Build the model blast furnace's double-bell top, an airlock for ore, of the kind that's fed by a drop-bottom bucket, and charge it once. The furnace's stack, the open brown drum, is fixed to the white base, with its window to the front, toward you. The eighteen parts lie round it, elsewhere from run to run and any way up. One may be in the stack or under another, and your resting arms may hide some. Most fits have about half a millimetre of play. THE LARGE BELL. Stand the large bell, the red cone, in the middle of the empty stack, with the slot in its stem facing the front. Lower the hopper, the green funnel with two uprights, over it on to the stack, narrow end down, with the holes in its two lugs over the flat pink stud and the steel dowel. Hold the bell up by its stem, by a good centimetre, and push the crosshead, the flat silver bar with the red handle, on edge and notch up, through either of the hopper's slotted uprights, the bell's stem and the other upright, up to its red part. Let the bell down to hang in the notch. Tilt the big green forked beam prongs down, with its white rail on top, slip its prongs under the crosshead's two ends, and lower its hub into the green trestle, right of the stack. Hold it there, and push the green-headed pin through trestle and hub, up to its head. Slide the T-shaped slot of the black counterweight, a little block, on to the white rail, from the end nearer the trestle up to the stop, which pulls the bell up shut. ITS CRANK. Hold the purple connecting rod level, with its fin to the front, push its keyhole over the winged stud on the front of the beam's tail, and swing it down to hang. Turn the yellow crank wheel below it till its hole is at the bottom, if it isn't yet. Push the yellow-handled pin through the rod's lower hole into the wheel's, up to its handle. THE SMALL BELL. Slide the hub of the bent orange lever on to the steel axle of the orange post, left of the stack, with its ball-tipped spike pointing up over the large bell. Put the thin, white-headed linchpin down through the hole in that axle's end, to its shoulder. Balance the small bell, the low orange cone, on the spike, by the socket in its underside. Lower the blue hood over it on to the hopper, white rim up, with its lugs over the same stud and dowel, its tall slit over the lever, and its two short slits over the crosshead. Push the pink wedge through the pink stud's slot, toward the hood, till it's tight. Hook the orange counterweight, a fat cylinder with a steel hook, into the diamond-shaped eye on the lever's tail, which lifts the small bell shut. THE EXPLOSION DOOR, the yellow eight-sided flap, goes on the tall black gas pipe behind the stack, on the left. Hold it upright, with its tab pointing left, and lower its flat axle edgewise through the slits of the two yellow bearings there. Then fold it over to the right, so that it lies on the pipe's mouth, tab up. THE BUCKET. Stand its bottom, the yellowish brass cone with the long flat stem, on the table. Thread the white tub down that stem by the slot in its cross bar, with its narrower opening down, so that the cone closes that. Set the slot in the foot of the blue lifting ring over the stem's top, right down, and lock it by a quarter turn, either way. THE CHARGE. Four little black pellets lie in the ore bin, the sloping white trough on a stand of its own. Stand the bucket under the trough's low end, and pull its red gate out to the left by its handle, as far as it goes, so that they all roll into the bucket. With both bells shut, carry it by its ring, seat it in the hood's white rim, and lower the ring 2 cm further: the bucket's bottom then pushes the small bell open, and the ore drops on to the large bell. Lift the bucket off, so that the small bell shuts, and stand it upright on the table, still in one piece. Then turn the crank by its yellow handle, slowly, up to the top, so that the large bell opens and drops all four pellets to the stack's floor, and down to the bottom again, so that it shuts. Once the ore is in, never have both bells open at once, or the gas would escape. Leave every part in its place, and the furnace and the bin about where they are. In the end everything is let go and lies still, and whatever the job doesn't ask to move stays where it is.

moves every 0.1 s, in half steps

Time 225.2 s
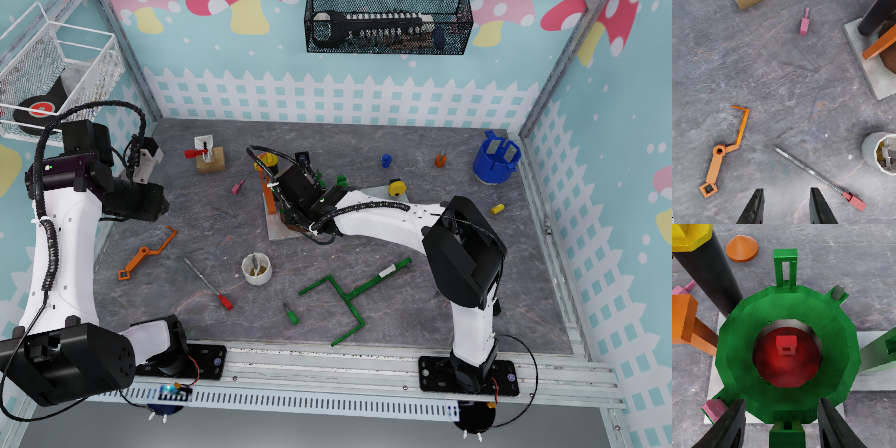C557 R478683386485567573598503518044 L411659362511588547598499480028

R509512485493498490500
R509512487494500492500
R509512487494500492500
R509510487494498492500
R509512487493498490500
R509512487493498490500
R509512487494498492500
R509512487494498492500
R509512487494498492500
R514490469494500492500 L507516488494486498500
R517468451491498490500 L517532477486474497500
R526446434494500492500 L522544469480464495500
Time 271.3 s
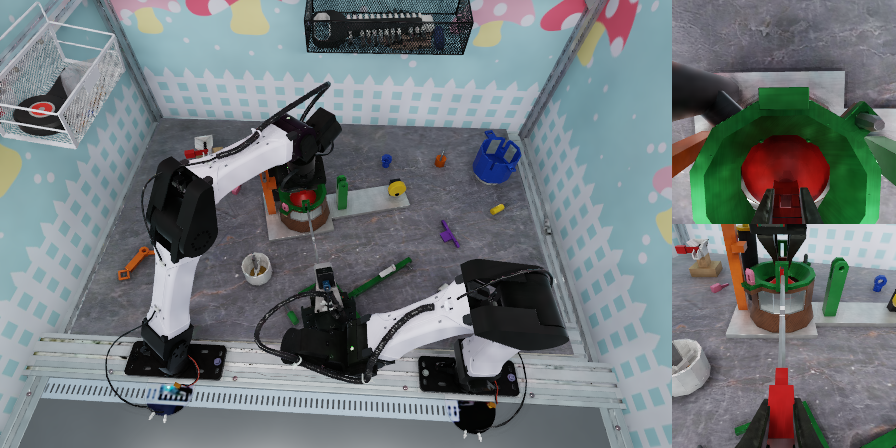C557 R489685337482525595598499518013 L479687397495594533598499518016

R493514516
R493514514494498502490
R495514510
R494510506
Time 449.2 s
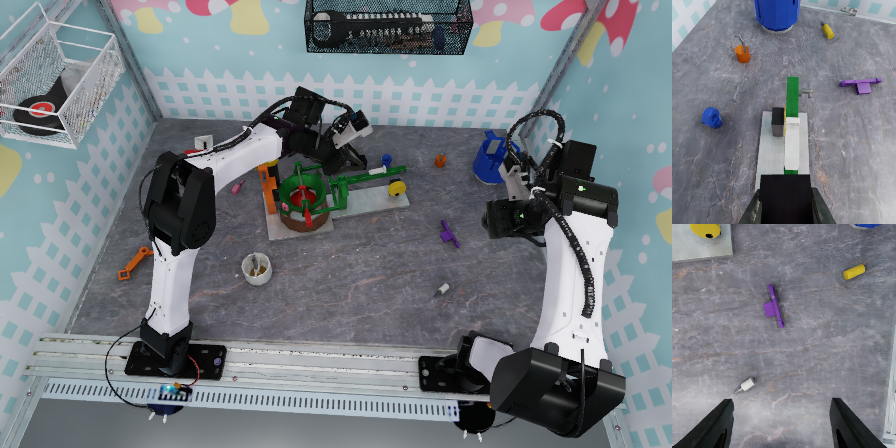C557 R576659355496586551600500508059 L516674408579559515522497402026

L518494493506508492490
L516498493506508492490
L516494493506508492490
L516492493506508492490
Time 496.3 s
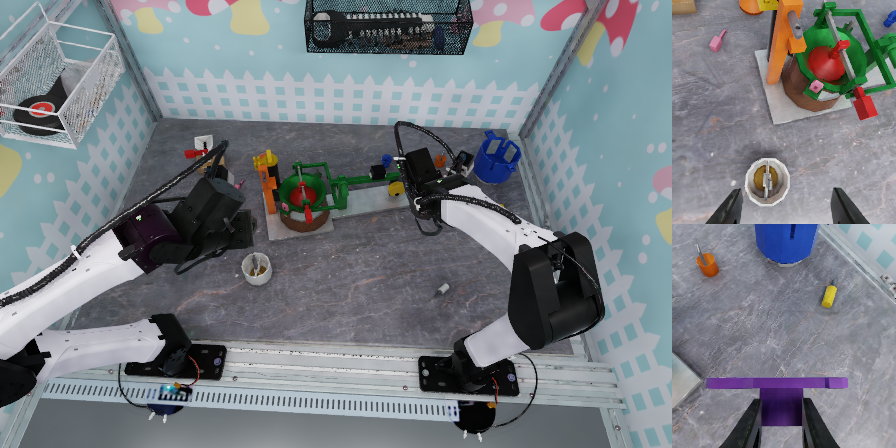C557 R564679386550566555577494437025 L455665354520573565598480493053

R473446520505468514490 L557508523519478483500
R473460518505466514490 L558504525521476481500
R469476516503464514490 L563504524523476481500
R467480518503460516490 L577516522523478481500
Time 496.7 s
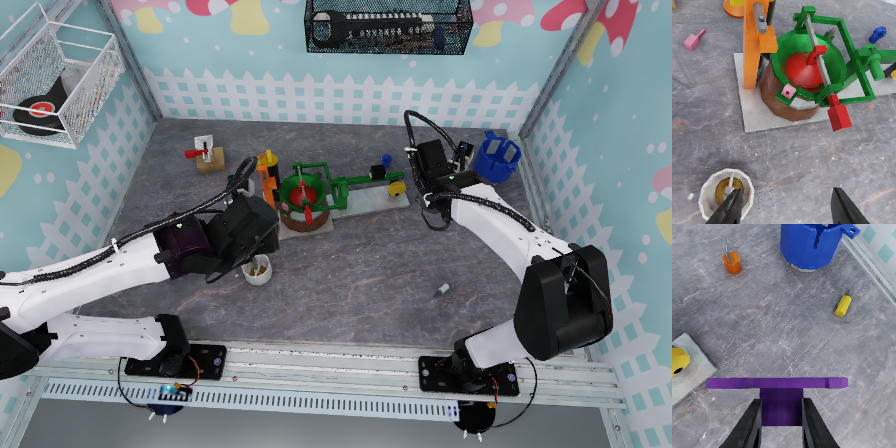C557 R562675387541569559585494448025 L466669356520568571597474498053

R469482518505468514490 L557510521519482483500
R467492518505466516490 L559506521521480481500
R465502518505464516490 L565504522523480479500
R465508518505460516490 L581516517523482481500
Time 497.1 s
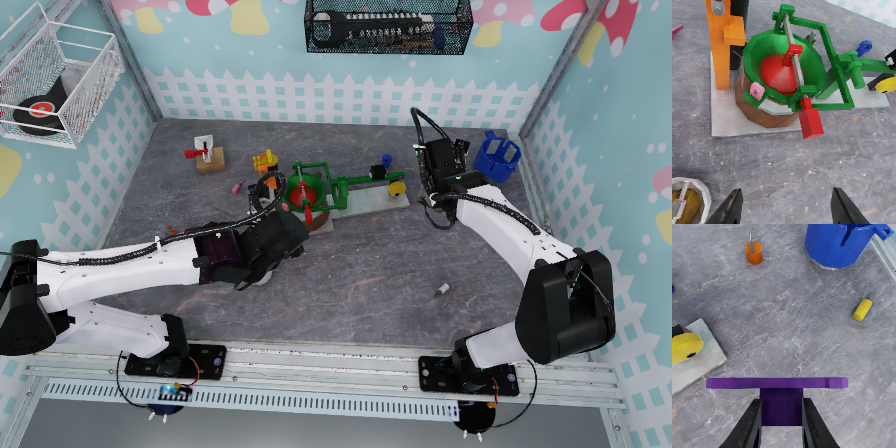C557 R560676387532572561591494459025 L476674357519562576595468502053

R469500516509466516490 L561512517517484485500
R465498518509464516490 L559508517519482483500
R463498520511462515490 L565506516521482481500
R461504522509458516490 L581512515523482479500
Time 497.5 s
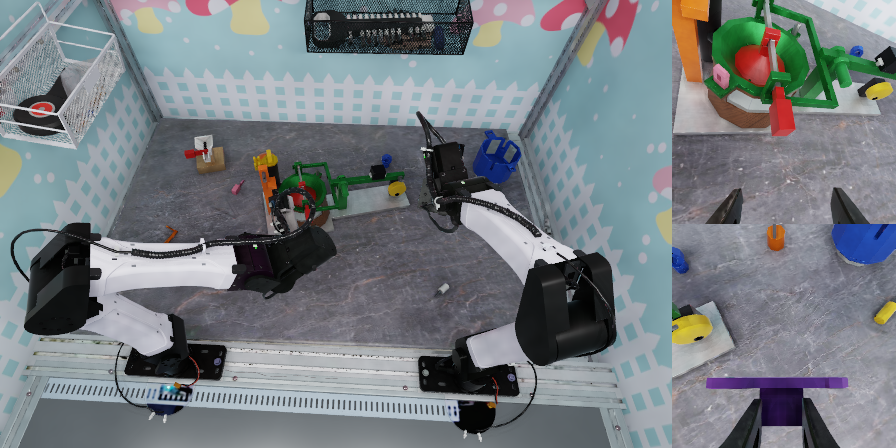C557 R558680387522575562596496472025 L486680358517557580593464505053

R465500520511464515490 L567500514519486481500
R463498520511464515490 L571490516521484477500
R461500522511462515490 L577486518523482475500
R459506522509458518490 L591498515523482475500
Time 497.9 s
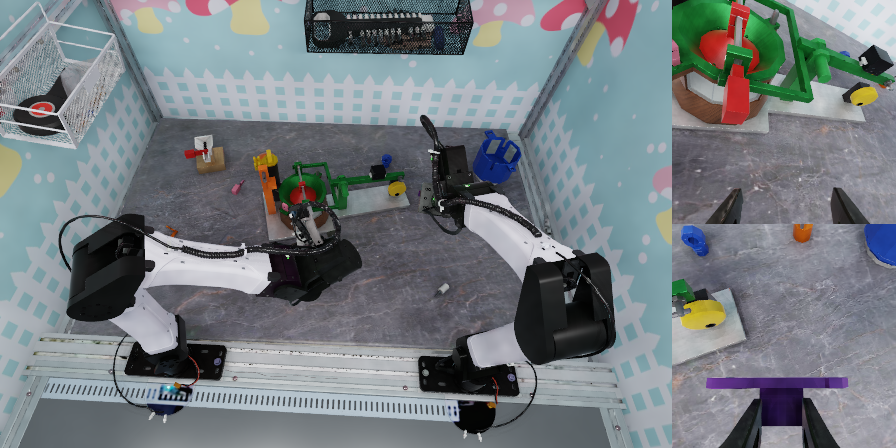C557 R556683388511577563599498485025 L497685360517550585590457508053

R463502520509464516490 L569500510519486481500
R461508522509462516490 L567500510519486481500
R459512522507460514490 L573498512521484479500
R459516524507458516490 L589506513523482479500
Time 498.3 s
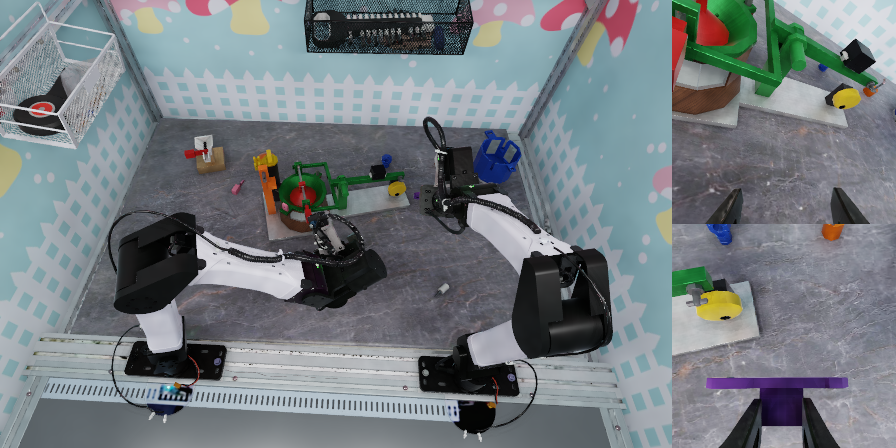C557 R555686388500578562600501498025 L508689361516544589586450509053

R463510522507464514490 L567504508519486485500
R461502526509468514490 L562504506519486485500
R462498532511470513490 L567504508519484483500
R462496538511472513490 L581510507521484481500
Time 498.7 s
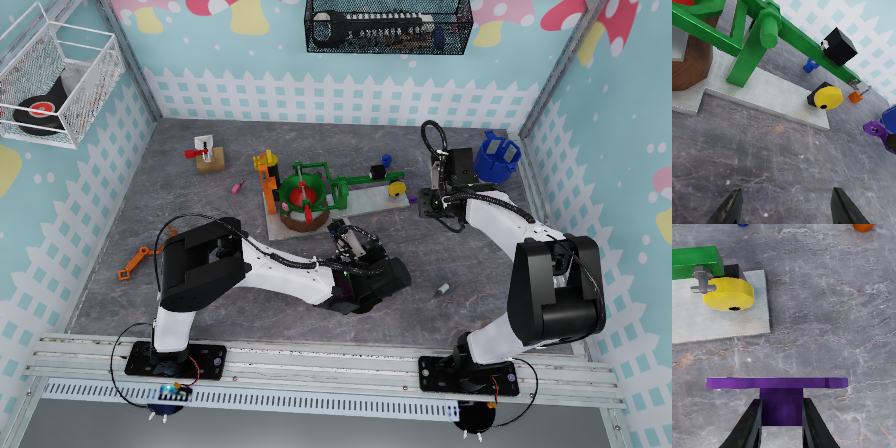C557 R553691389492581558600503509025 L520692363514537592582443510053

R465486546513478513490 L575522522519486485500
R465472554517482513490 L564526536517486487500
R469462550519484513490 L542512534514488491500
R472464542519488511490 L532506542512490493500
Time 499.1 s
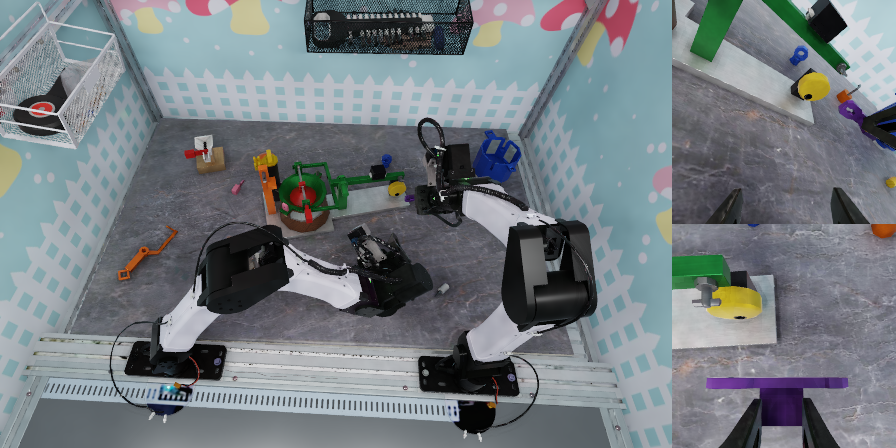C557 R551692393489581557599504514025 L530698366513531594577437510053

R474468534517488511490 L521504549512492497500
R476470529517490511490 L519504545510492499500
R476470527515490511490 L512510543508494502500
R478468527517490511490 L510508535506496504500
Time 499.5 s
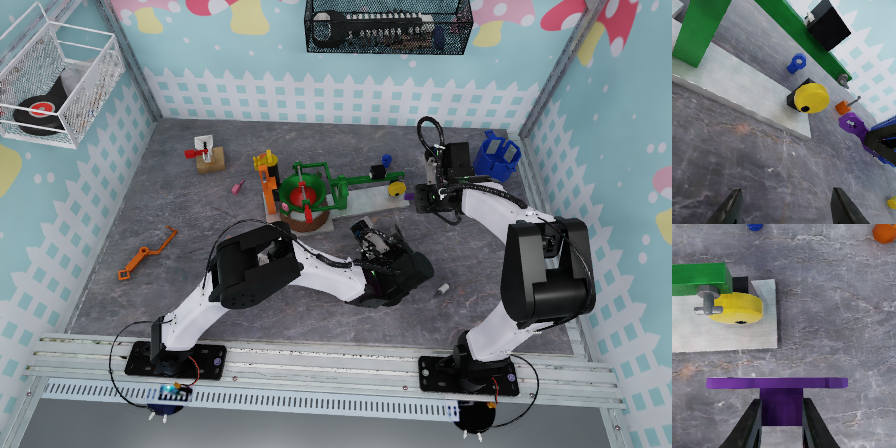C557 R551692394489581558599504514025 L532699373510529595576435511053

R477468525517490511490 L510506533506498502500
R477470523515490511490 L510506527
R477470523515490511490 L511508523
R477470523515492511490 L513510519
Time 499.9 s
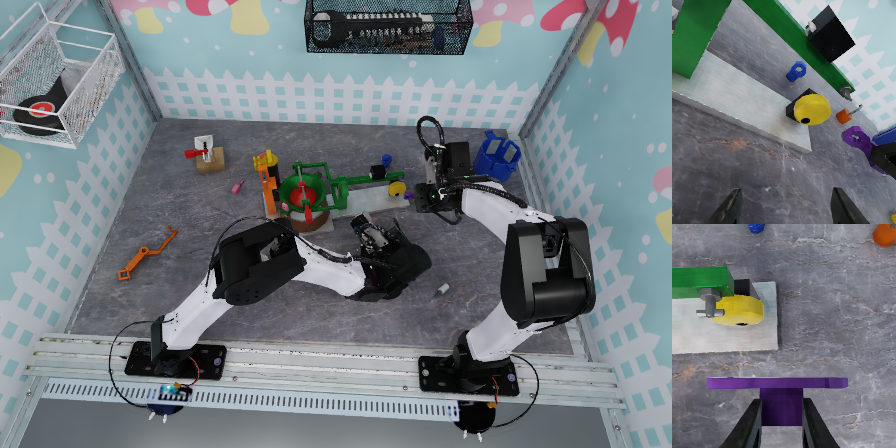C557 R551692394488581558599504515025 L531699377509527596575435511053

R477472523515492511490 L515510519
R477472523515492511490 L513512519
R477472523515492511490 L513512517
R477470523515492511490 L511512515
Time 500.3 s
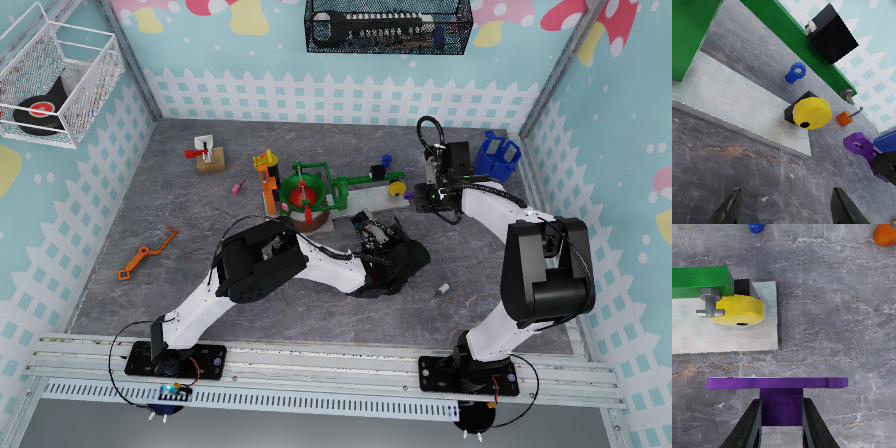C557 R551692394488581558599504515025 L532700379509527596575435511053

R477470523515492511490 L513510511
R481472521513492511490 L512508507
R483476517513492509490 L512508503
R483478517513494509490 L510508503
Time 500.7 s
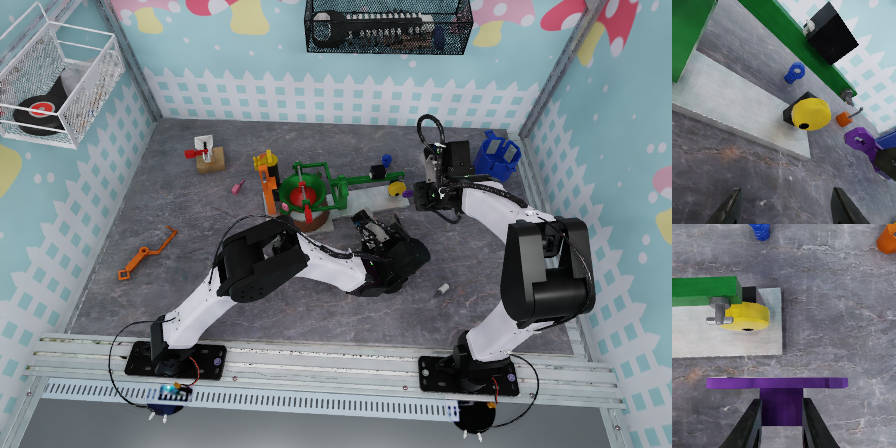C557 R550691395486580559599505516025 L532700380510527596575435511053

R485478517510494507490 L508510504
R485480515510494507490 L508510504
R487480513510494507490 L508510504
R487480513510494507490 L508510504
R487480513510494507490 L508510502
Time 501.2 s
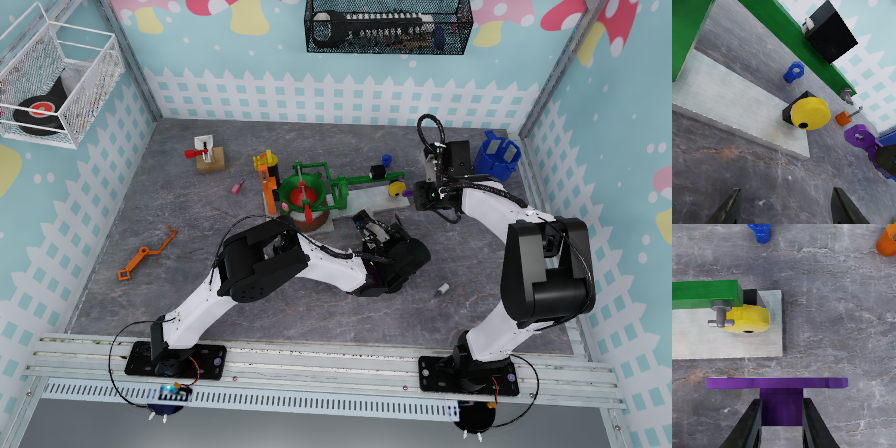C557 R550691395486579559599505516025 L532700380510527596575435510053

R487480513510494507490 L506508502
R487480513510494507490 L506506502
R489482511508496506490 L506504502
R492486508506496504490 L506504502
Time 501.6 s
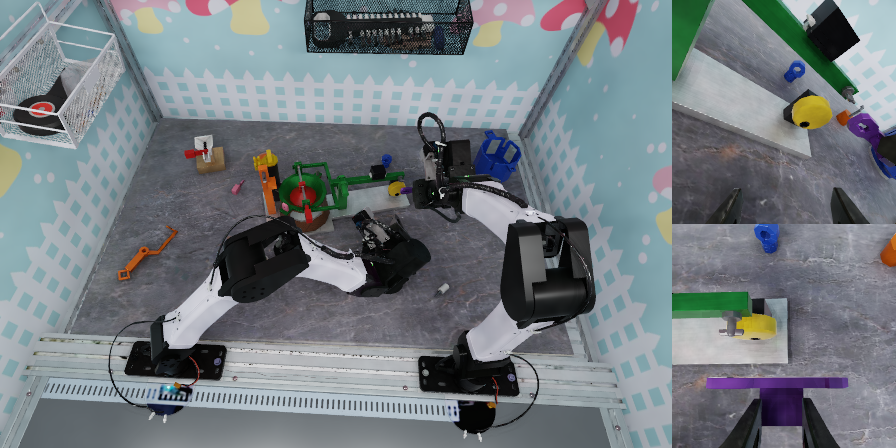C557 R548690396483577561598507518025 L532701380510527596575435510053

R494490504 L506504502
R496490502 L506504502
R498492502 L506504502
R498492502 L504504502
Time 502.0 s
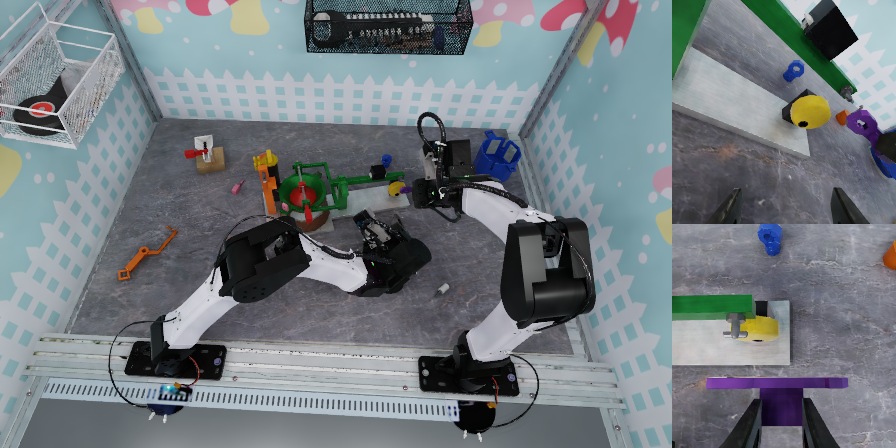C557 R548689396482577561598508519025 L533701380510526596575435510053

R498492502 L502506500
R500492502 L502504500
R498492502 L502504500
R498492502
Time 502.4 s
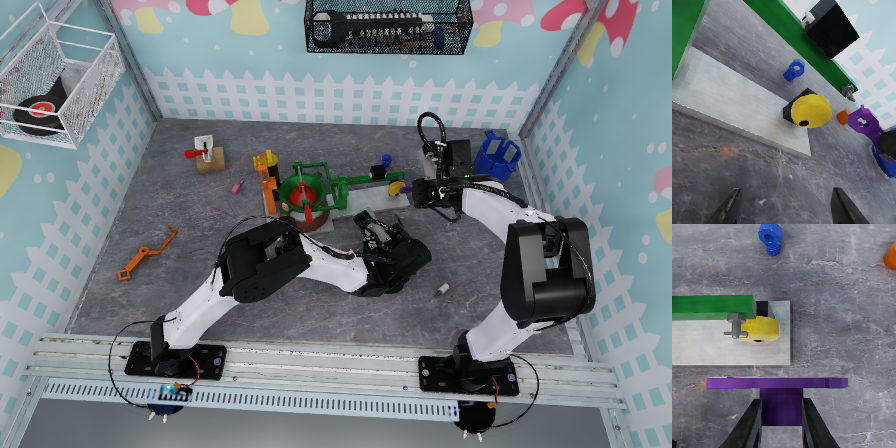C557 R548689396482577561598508519025 L533701381510527596576435510053

R500492502
R500492502
R500492502
R500492502
R500492502
R500492502
R500492502
R500494502
R498496508
R499498512
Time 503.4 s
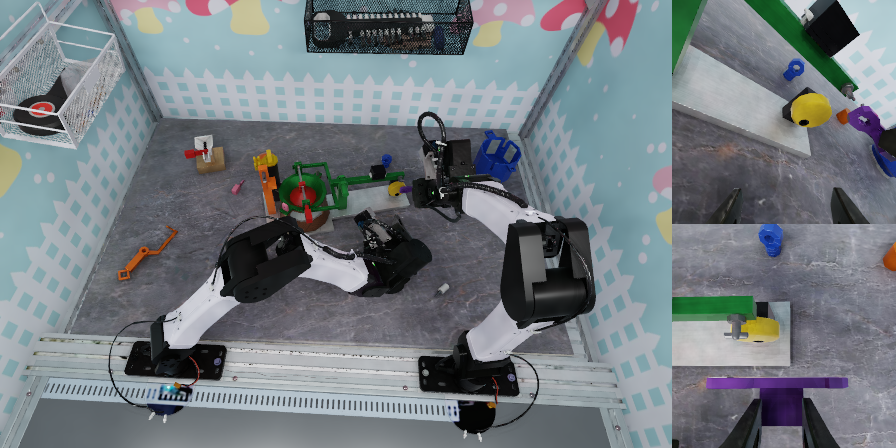C557 R548689397482576562598508519025 L533701381510526596576436510053

R497502516504498500490
R497508518
R499514512
R498518508
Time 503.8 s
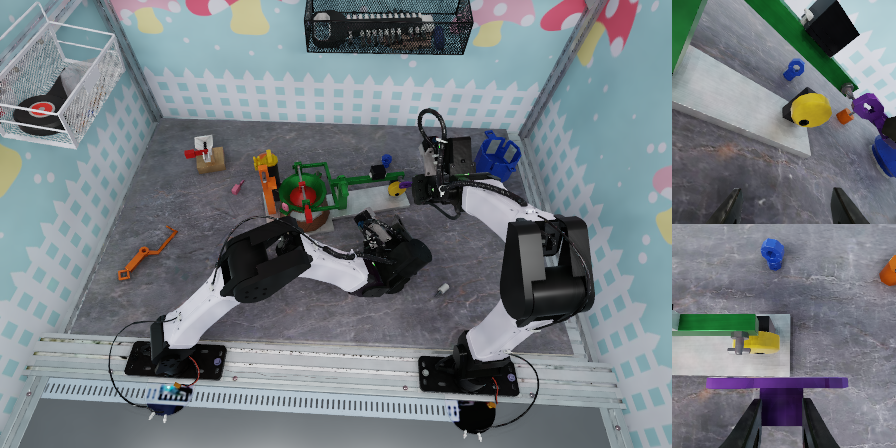C557 R548687399481575564598507520025 L533701381510526596576436510053

R500518504
R500516502
R500518502
R500518500
R500518500
R500518500
R500518500
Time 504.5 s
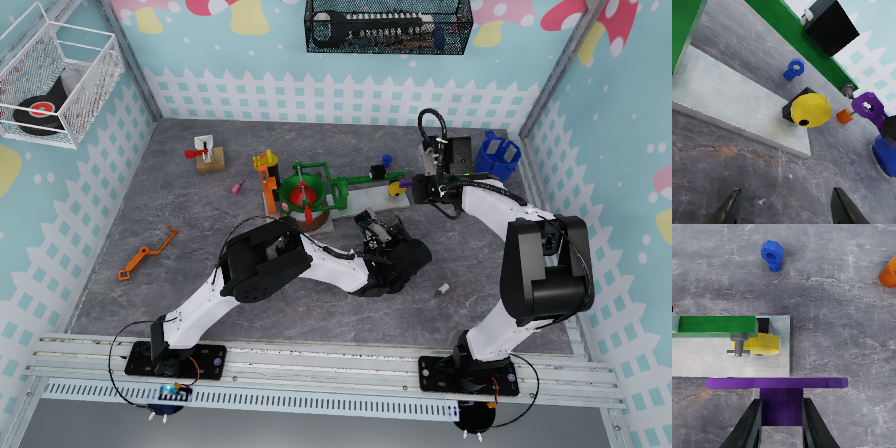C557 R548688399481574564598507520025 L533701381510526596576436510053

R500518500
R500516500
R500510500
hold
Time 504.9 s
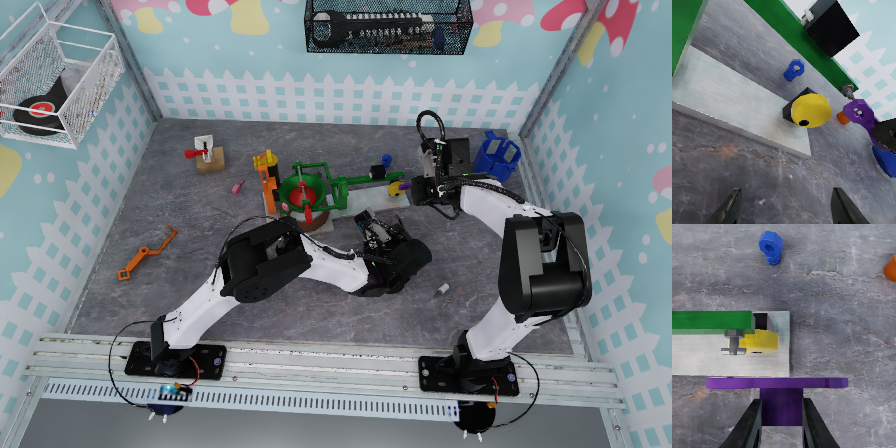C557 R548690399482576563598507520025 L533701381510526596576436510053

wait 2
R496500506
R495500510
R493500516
R493500512
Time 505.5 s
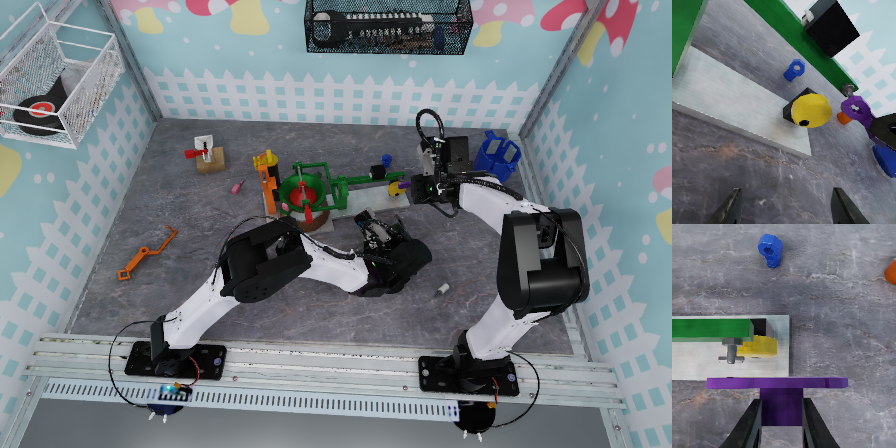C557 R548690401482576563598507520025 L533701381510526596576436510053

R492498508
R494498502
R496498500
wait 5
R496500502500500502490
R496500506
R496500506
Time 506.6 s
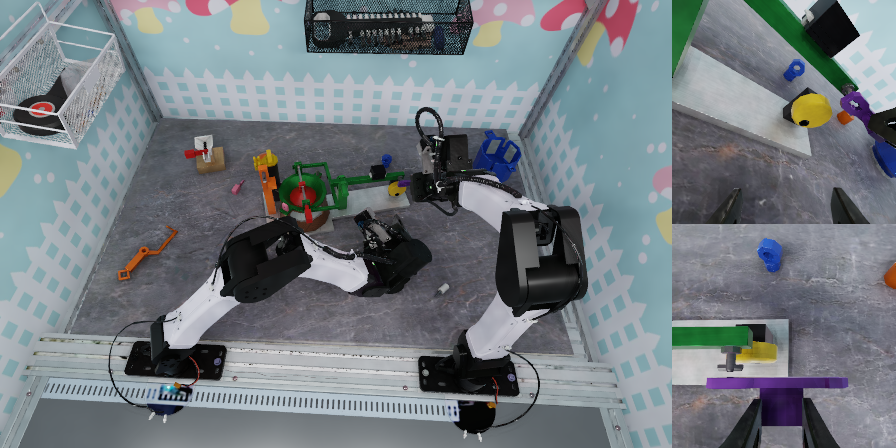C557 R547690402482575563598507520025 L533701381510526596576436510053

R496500504
R496500502
R496500500
R496500500
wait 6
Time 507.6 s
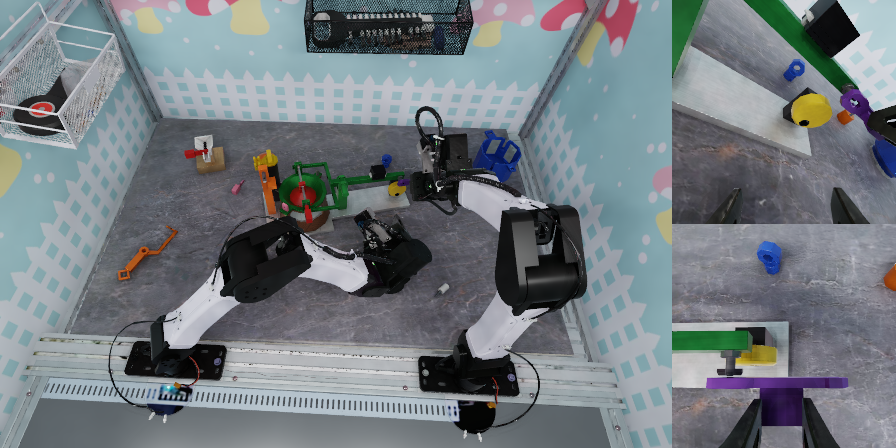C557 R547690403481575563598508520025 L533701381510526596576436510053

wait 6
R498500506
R499500512
R499498512
R499498512
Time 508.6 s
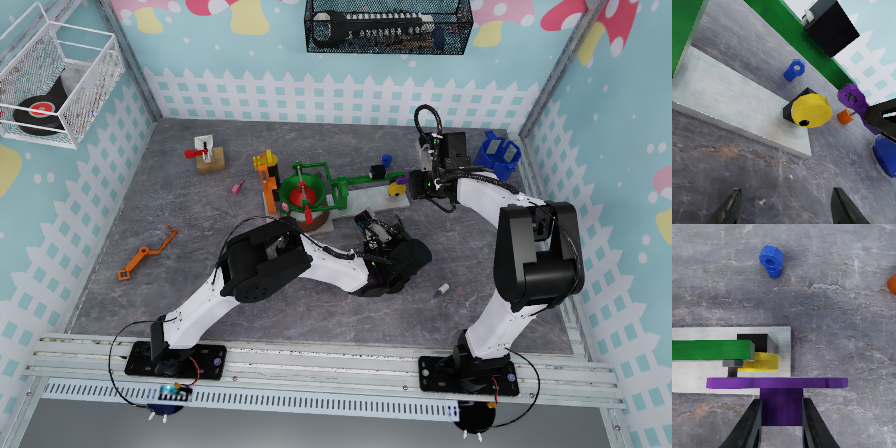C557 R547690404481575563598508520025 L533701381510526596576436510053

R499500512
R499500510
R498498506
hold
